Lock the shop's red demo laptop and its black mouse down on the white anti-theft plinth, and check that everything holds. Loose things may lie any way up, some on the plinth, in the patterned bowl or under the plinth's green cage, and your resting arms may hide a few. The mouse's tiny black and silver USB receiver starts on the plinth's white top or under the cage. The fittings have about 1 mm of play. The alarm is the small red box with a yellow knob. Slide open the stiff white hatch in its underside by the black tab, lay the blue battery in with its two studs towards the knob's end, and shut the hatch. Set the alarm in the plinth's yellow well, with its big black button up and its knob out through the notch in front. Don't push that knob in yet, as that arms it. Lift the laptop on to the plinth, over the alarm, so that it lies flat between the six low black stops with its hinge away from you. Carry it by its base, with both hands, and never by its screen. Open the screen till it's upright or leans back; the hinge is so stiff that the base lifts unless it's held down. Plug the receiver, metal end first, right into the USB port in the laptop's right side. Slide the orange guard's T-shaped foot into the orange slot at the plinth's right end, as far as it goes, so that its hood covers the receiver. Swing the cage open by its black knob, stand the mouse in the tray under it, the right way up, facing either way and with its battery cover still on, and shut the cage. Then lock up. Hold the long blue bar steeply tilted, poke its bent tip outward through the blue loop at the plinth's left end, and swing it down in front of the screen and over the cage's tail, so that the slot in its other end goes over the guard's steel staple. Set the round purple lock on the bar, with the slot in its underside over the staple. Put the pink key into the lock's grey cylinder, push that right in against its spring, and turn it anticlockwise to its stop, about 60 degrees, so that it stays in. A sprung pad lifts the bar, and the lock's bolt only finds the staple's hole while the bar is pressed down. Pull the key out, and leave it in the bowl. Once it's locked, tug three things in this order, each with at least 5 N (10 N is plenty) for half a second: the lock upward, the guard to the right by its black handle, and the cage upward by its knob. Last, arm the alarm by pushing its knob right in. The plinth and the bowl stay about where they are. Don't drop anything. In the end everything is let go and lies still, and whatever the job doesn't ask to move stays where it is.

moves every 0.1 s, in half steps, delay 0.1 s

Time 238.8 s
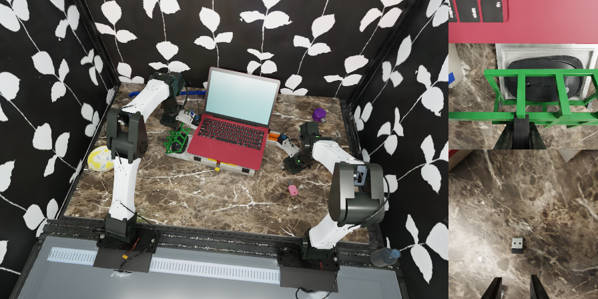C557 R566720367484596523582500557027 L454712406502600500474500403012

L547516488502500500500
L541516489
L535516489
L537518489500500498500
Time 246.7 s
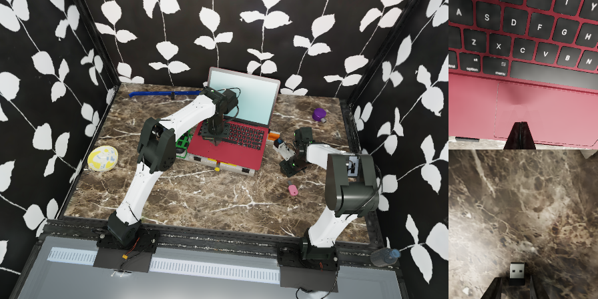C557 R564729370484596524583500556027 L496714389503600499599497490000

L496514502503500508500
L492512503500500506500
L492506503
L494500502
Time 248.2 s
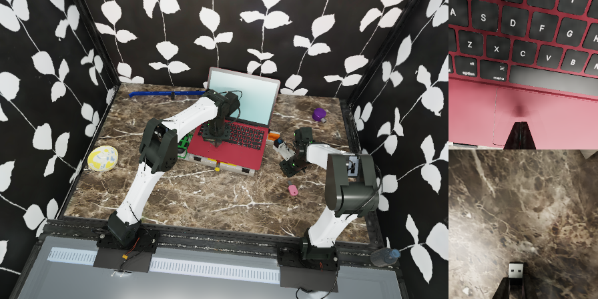C557 R564729370484596524583500556012 L495716389499600499600501490000

R497472512500496502490
R494446523502490502490
R493428533502488502490
R488440547504478502490
R483458556500470502490
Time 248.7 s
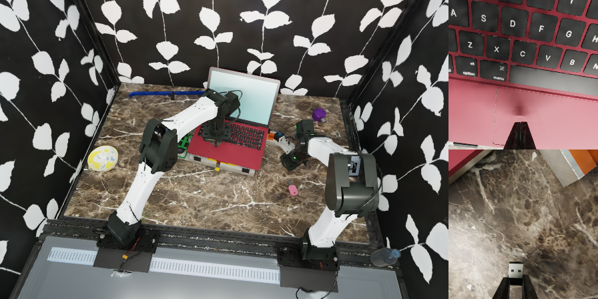C557 R563720376482595526580499560012 L495716389499600499600501490000

R479478558498466502490
R477486562498462504490 L500506502
R477484558500462504490 L498510502
R479480556502464504490 L498516502
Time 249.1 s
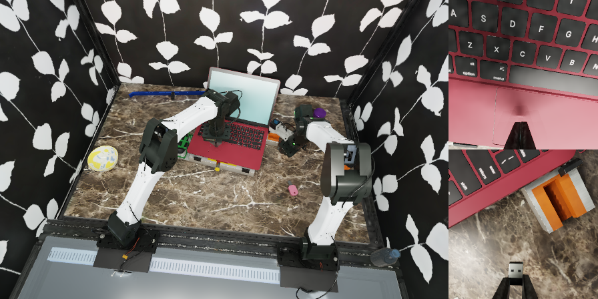C557 R560717389476594524570500572012 L495716390500600500600500490000

R481484540500470502490 L496518500
R480498524498476502490 L494518500
R479512514498482502490 L496514500
R481520510498484502490 L496514500
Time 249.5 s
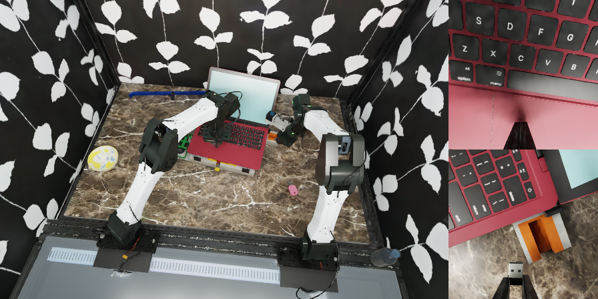C557 R558716396472594522561499579012 L496718390500600500600500490000

R483518511498488502490 L494512499
R487510515502490502490 L494512499
R489504517502492502490 L494510499498500502500
R489504517502492502490 L494510500
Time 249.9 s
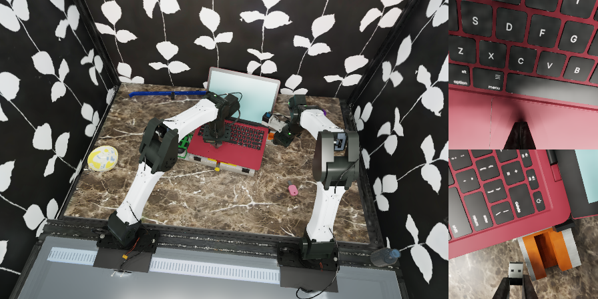C557 R556719397471594520557501582012 L496719390500600500600500490000

R490506519502492502490 L494510500
R489508513502492502490 L494512500
R493506507502494500490 L494512500
R494502504 L494512500
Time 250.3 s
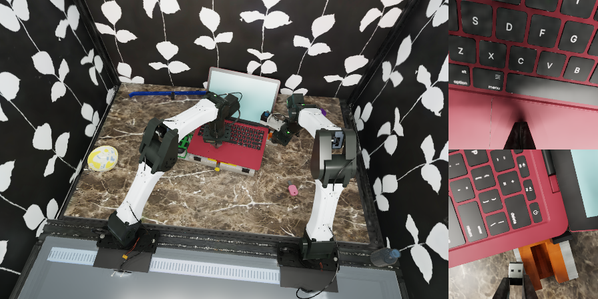C557 R554720399470593519555501583012 L496719390500600500600500490000

R497500506 L494512500
R499500506 L494512500
R500500506 L494512499
R500500506 L494512499
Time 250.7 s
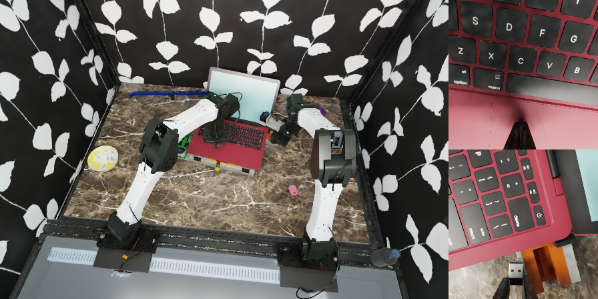C557 R554720399470593519555500584012 L496719390500600500600500490000

R500500506 L494512500
R500500504 L494512500
L494512499
L496512498
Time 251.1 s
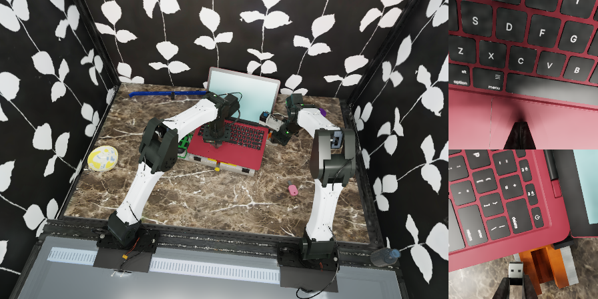C557 R554720399470593520554499584012 L496719390500600500600500490000

L496512498
L494512500
L494512500
R498500502498500500490 L496512498
R494502504498498498490 L494512499
R492502503 L494510500
R492504497 L496512500
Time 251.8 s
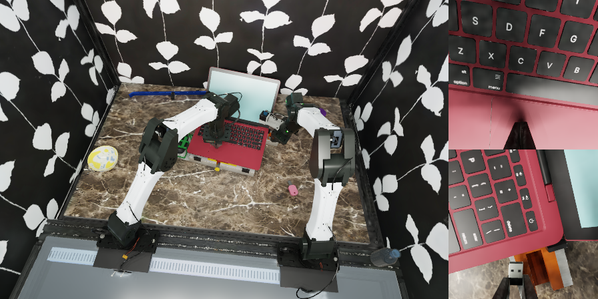C557 R553720401470593521554498584012 L496719390500600500600500490000

R491506491 L496512498
R491506493 L496512498
R494506495 L494510499
R494504495 L494510500
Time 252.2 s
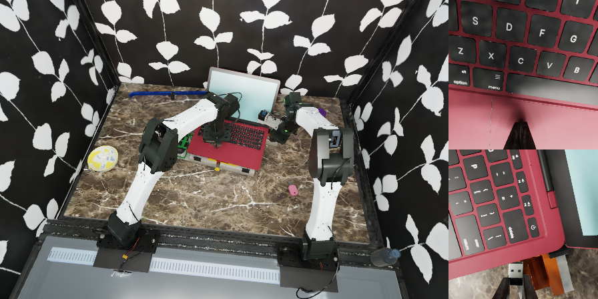C557 R553720401470593520553499585012 L496719390500600500600500490000

R494504495 L494512500
R494502495 L494512499
R496502494 L494512499
R496500494 L494512499
R496500494 L496510500
R496498494 L494510499
R496498494 L494512499
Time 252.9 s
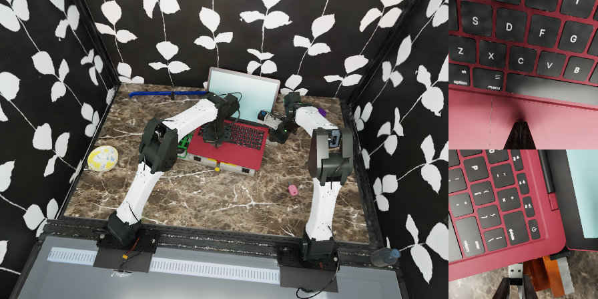C557 R552720401470593520553499585012 L496719390500600500600500490000

R496498494 L494512499
R496498494 L496512498
R496496494 L496512498
R496496494 L494512499
R496494496 L494512500
R498496496 L496512498
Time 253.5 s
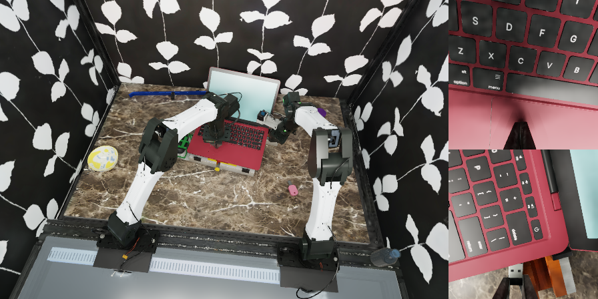C557 R552720401471594519553499585012 L496719390500600500600500490000

R498496496 L496510500
R498498496 L494512500
R498500494 L496510498
R497500492 L494512499
R495502488 L494512499
R495502486 L494510499
R495502484 L496512498
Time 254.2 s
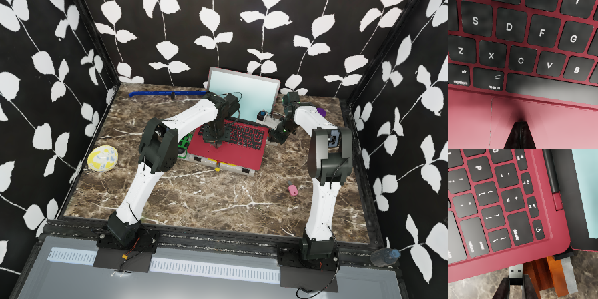C557 R552720400471594518553500585012 L496719390500600500600500490000

R495498484 L496512498
R495498482 L494510500
R495498482 L494512500
R495498482 L494512499
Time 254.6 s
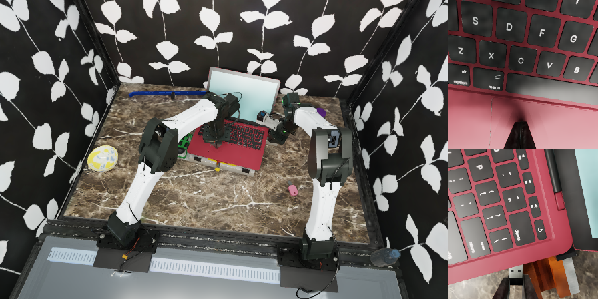C557 R551720400471594519553499585012 L496719390500600500600500490000

R495498482 L494512499
R495498482 L494512499
R495498486 L494512500
R497498490 L496512500
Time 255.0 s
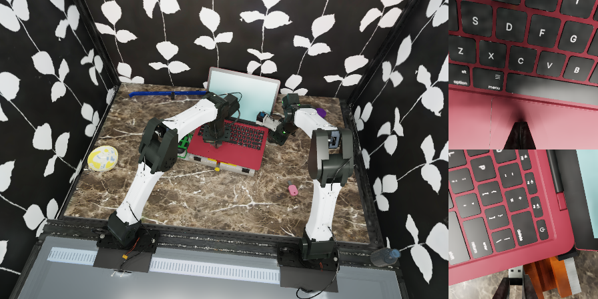C557 R551720400471594521553498585012 L496719390500600500600500490000

R499498490 L494510499
R499498490 L494512499
R499498492 L494512500
R499498492 L496512498
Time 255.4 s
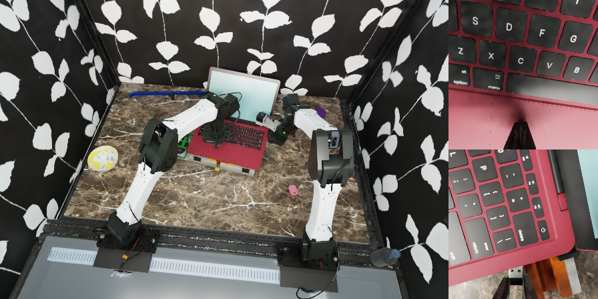C557 R551720400471593521553497585012 L496719390500600500600500490000

R499498492 L494512499
R499498492 L494510500
R499498492 L494512500
R499498492 L496512498
R499498492 L496512500
R499498492 L494510500
R501498494496496502490 L494510500
R502498496496494502490 L494512499
R502498496496486502490 L496512498
R502498498496478502490 L494512499
R500500502496472502490 L496510498
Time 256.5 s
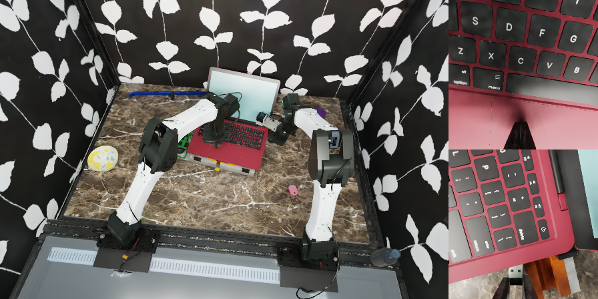C557 R551720400471594520550497586012 L495719390500600500600500490000

R500500502496468502490 L496510498
R498500504496466504490 L496510500
R498500504496464504490 L494510500
R497500506497466506490 L496510500
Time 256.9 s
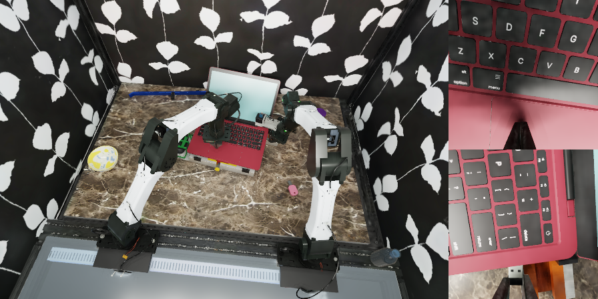C557 R552720400470594514537498593012 L495719390500600500600500490000

R497502506499470506490 L496510498
R493502507499480506490 L496510500
R491502507500490506490 L496510500
R489502509501494508490 L496510500
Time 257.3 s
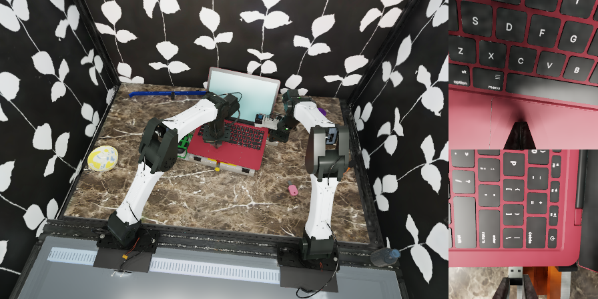C557 R552720401470595510528498596012 L495719390500600500600500490000

R489502511501496508490 L496512498
R487502513501496508490 L496510500
R485502515499496508490 L496510498
R483502515501496508490 L496510500
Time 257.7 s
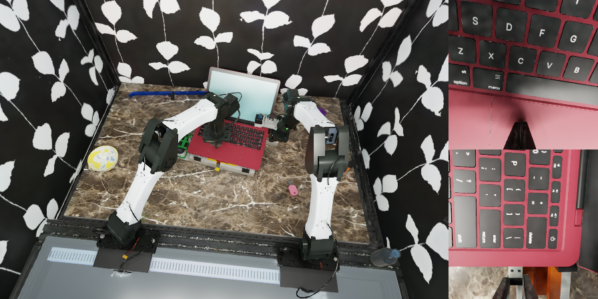C557 R552720401470595510528499596012 L495719390500600500600500490000

R481502516501496508490 L496510498
R479502516503496508490 L496510498
R477502514503496508490 L496510500
R477502516503496508490 L496510500
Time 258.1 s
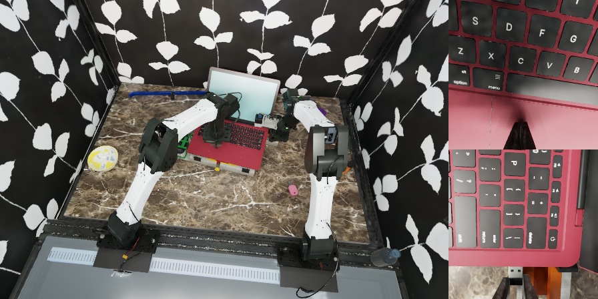C557 R552720401470595509528500596012 L495719390500600500600500490000

R477502514503496508490 L496510500
R477502516503496508490 L496510500
R477502516505498508490 L496510500
R477502516505496508490 L496510498
R477502516505496508490 L496510498
R479502516505498508490 L496510500
R479502514505498508490 L496510500
R479502514505498508490 L496510500
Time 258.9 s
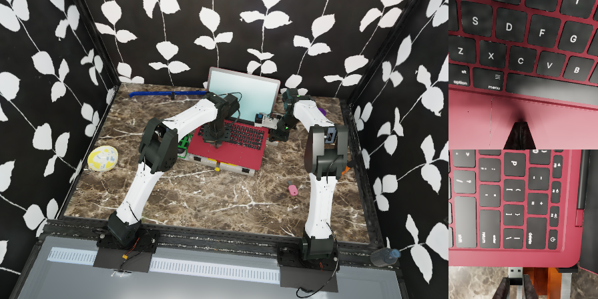C557 R551720401469595508527501596013 L495719390500600500599500490000

R483500513504498506490 L496510500
R487500513504498506490 L496510500
R489500513506498503490 L496510500
R489500513506498503490 L496510498
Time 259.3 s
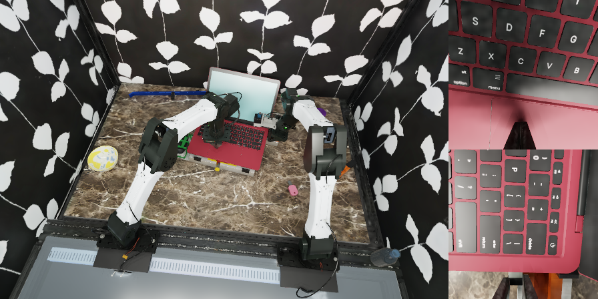C557 R550720401469595507527501596013 L495719390500600500599500490000

R491500511504498504490 L496510498
R491500507 L496510500
R499498506 L496510498
R498498504 L496510500
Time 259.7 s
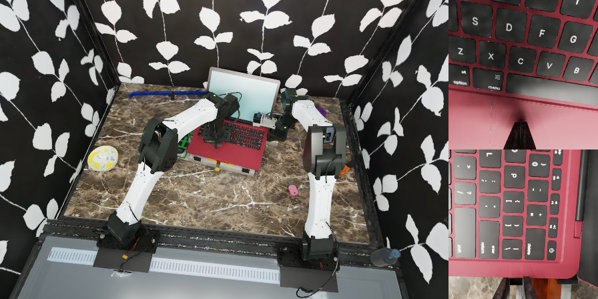C557 R549720401467594508527501596013 L495719390500600500599500490000

R498500504 L496510500
R498498504 L496510498
R498498504 L496510498
R498498504 L496510500
R498498504 L496510498
R498498504 L496510498
R498500504 L496510498
R498500504 L496510498
R498500504 L496510498
R498500502 L496510498
R498500500500500500490 L496510498
L496510498
L496510498
L496510498
L496510498
L496510498
L496510498
L496510498
L496510498
L496510498
L496510498
L496510498
L496510498
L496510500
L496510498
L496510498
R498500500500500500514 L496510498
R498500500500500500514 L496510498
R498500500500500500513 L496510500
R501502510 L496510498
R503502512 L496510498
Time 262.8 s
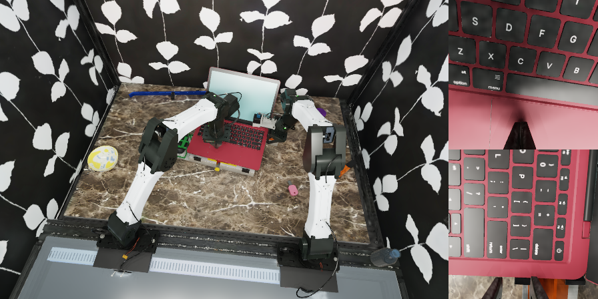C557 R549720400466594505527504596026 L495719390500600500599500490000

R503502512506500498500 L496510498
R503502512506500498500 L496510498
R501502512506500498500 L496510498
R507490511506500498500 L496510498
R513478511506502498500 L496510498
R515466511506500498500 L496510498
R517454511506500498500 L496510498
R517456509506500498500 L496510498
R524470504505502494500 L496510498
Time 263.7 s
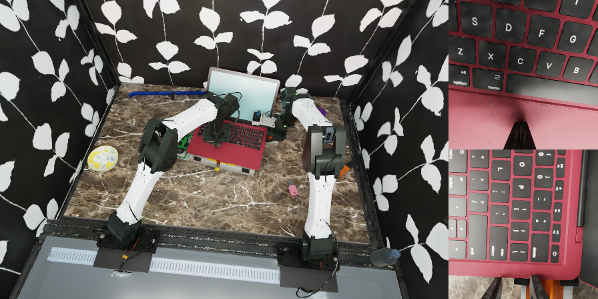C557 R543715402459591508523502597026 L495719390500600500599500490000

R556496493499508482500 L496510498
R574504492498512476500 L496510498
R580506495498512474500 L496510498
R582506495498512474500 L496510498
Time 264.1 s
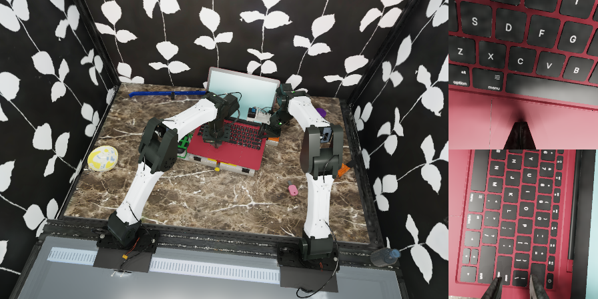C557 R540713402456589507521503598026 L495719390500600500599500490000

R576506496498512474500 L496510498
R564506495500510474500 L496510498
R544506496500504476500 L496510498
R528508498500502480500 L496510498
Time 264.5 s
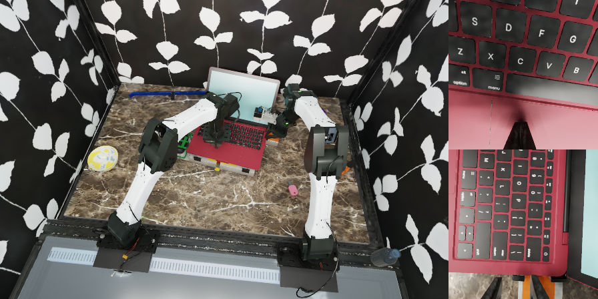C557 R547713401460591508526503597026 L495719390500600500599500490000

R520510500501500484500 L496510498
R514508503501500488500 L496510498
R510506503501500492500 L496510498
R506504503 L496510498
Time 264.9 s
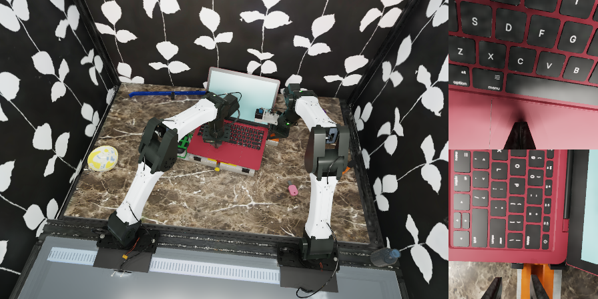C557 R550714401466594508526501596026 L495719390500600500599500490000

L496510498
L496510498
L496510498
L496510498
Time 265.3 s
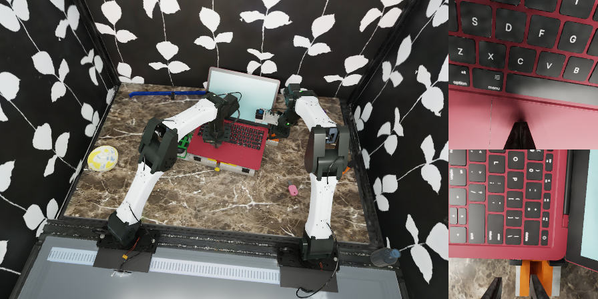C557 R551714401467594508526501597026 L495719390500600500599500490000

L496510498
L496510498
L496510498
L496510498
L496510498
L496510498
R518492495498506498500 L492482505500498502540
R539482487496512494500 L487452511504498502540
R549476480493516493500 L477432516506498505524
R572478472491524487500 L464416529514498505500
R585486465489528483500 L463404541522498500500
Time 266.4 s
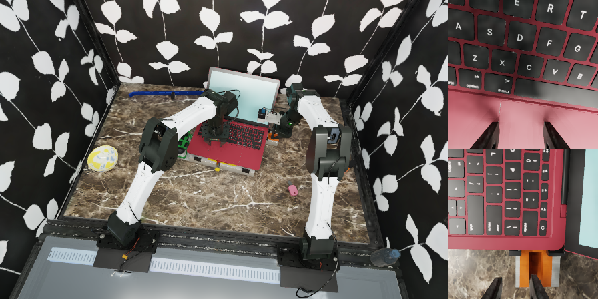C557 R555712401469595509531501595026 L493715393499600502600501492040

R589496461487530483500 L459404543526500498500
R593504458484530481500 L456398554532500495500
R595508456484530481500 L455390566542500493500
R591506456484530481500 L458386570545500490500
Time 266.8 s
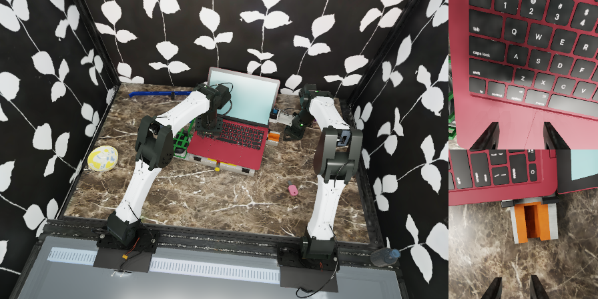C557 R569712396477597508543503590026 L485712400497600508600504494040

R591502456484530479500 L456400574550500492500
R593500458484530479500 L459414582551502492500
R589500457484530481500 L460424580550502492500
R591502454484530481500 L463428587553502492500
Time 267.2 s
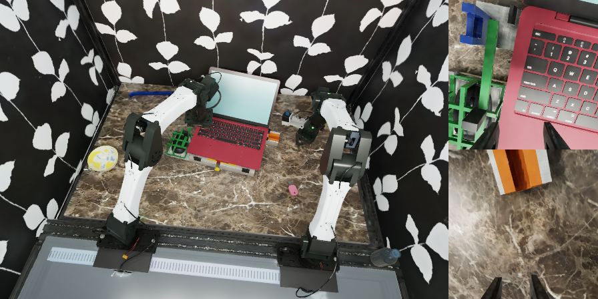C557 R582713392485599505556504583026 L475709409496597522600505496040

R592502452484530479500 L464426593555500489500
R586502453484530481500 L467422591557502489500
R588500453484530479500 L468418597559502489500
R590500450484530479500 L466416601561502489500
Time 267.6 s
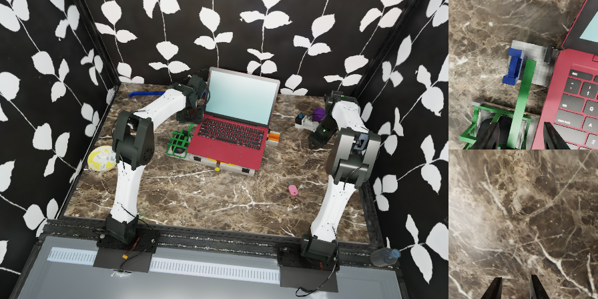C557 R595714388494600502567503574026 L466712419496593536600505497040

R586500451484530481500 L470412599561502489500
R588502451484530481500 L468414601561500489500
R588504451482530481500 L468414603563500491500
R586504453482528481500 L467420605561500491500
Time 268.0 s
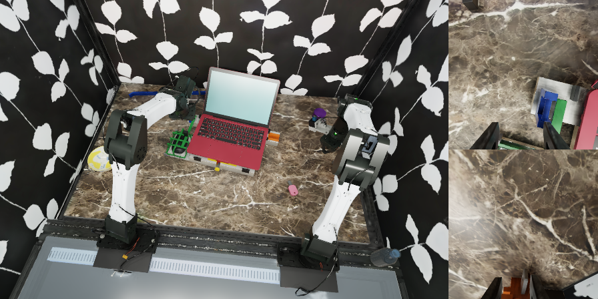C557 R608714383501600498577501564026 L458713429498585552600504499040

R559504465485520485500 L462436603560500493500
R534506477487512491500 L466440603560500493500
R515510485490508495500 L474452596556502493500
R507512487490506497500 L478472592552502494500
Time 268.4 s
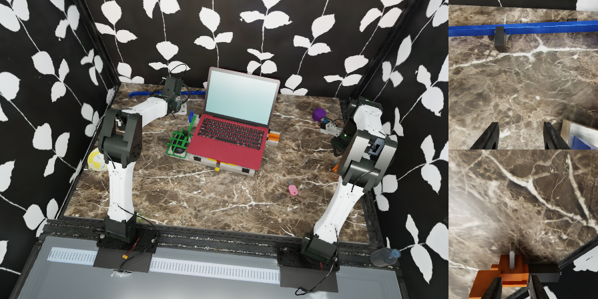C557 R616713380506600495582498558026 L449714441497573568600503502040

R505514490490504497500 L479486586550504494500
R503514490490504497500 L484486580548504494500
R503512490492502499500 L499468564542506493500
R503510492494502499500 L507454560540506493500
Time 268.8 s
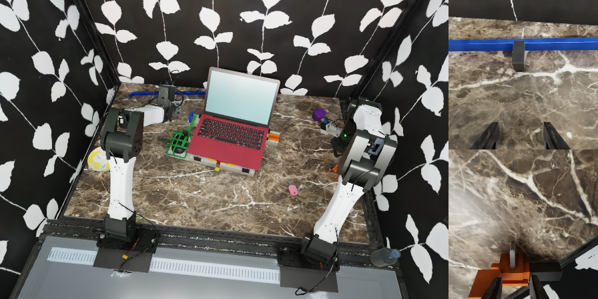C557 R616714379507599492583499556026 L441724448494565576600503505040

R502504496 L511446557538508493500
L510452553536506493500
L506460546530506494500
L507460540526506494500
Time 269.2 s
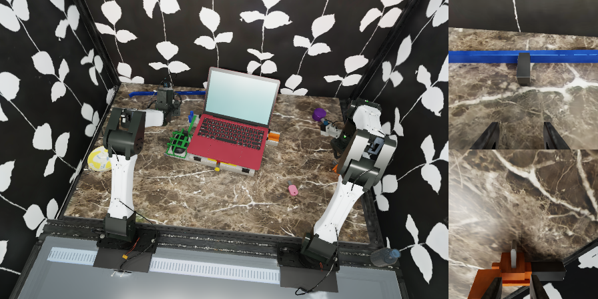C557 R616714378507599491583499556026 L440726453495558581600502505040

L511454537526506494500
L513450537526506494500
L515452535524506494500
L513454535524506494500
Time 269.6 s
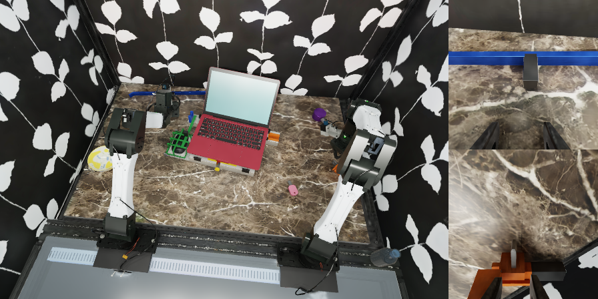C557 R616714378507599491583499556026 L438728455495556583600502505040

L513452535522506494500
L515446533522506494500
L518446529520506494500
L518446527518506495500
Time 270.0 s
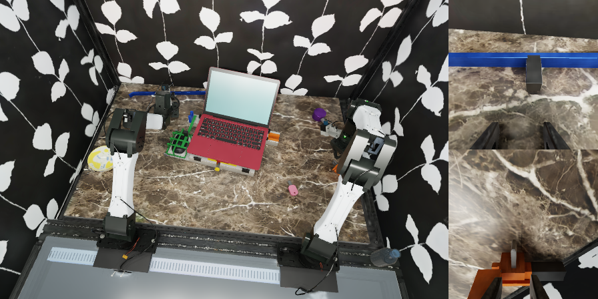C557 R616715378507599491583499556026 L438729456495553584600501505040

L518446525516506497500
L518446525516506497500
L518446525516506497500
L518446523516506495500
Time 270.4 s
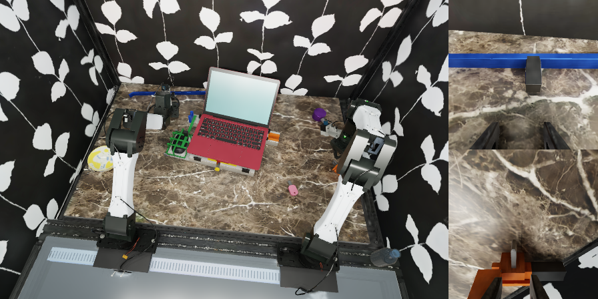C557 R616715378507599491583499556026 L438728457496552585600501504040

L516452519514504497500
L511464513510502497500
L507474507506500498500
L502480504
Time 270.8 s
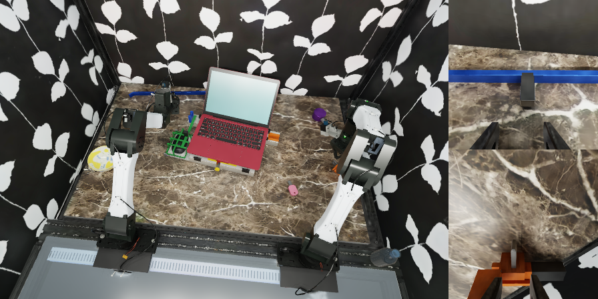C557 R616715378507599491583499556026 L439724459498548588600499503040

L502486502
L502488500
L502488500
L502488500
L500488500
L500488500
L500490500
L502494500
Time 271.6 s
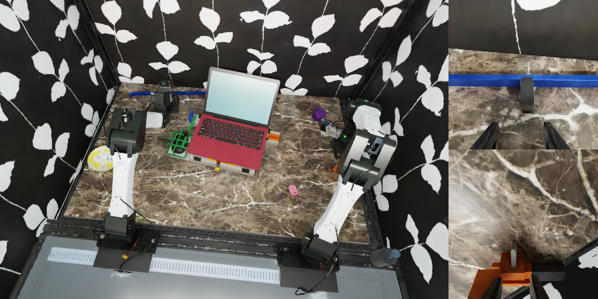C557 R616715378507599491583499556026 L439723459498547588600499503040

hold
L500504498
L500504498
L500504498
L500504498
L500504498
L500504498
L500504498
L500504498
L500504498
R500520498 L501512516
R500534496 L502518530
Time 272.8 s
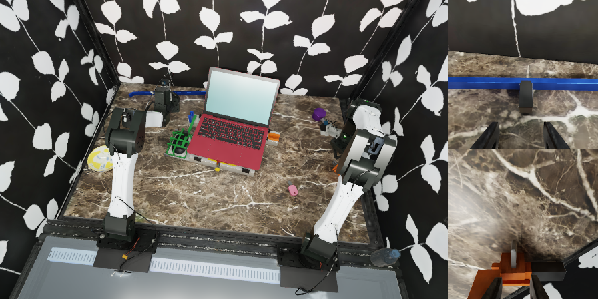C557 R617715378507599491583499556026 L439722460498547588600498503040

R497542492 L503522536
R497542492 L501544532
R500536496 L499576518486502503500
R500532496 L497588514484502503500
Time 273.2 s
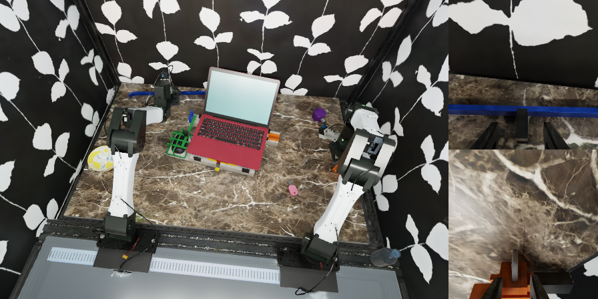C557 R616720377507599491583499556026 L440716466498542591600497503040

R500530494 L497580512484502503500
R500528494 L497568512488502503500
R500524494498500500500 L495560512490500501500
R500524494 L495560512490500501500
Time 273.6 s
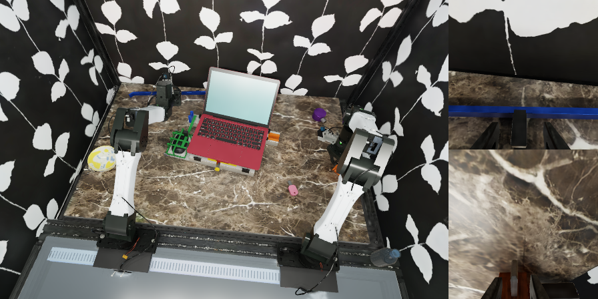C557 R616724377508599491583499556026 L441719469499544590600498503040

R497524492 L495564512490500501500
R497520490 L495566506488502503500
R497516490 L494566500488502503500
R497510492 L494562497488502503500
